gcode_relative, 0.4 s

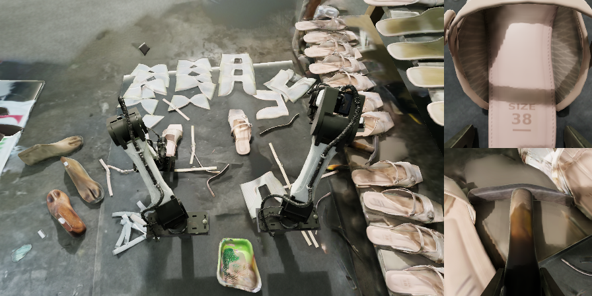R 273 -442 235, -35 -74 -57, -90 43 0, 34. L 321 290 16, 49 -8 -87, -16 -99 0, 84. Camera -176 44 1056, 47 -2 -88, -4 -100 0

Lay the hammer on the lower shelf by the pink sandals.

T1 G91 G1 X0.0 Y0.3 Z0.1 A0.0 B0.0 C0.0 S0.0
T2 G91 G1 X-0.4 Y-0.6 Z0.5 A0.0 B0.0 C0.0 S84.0
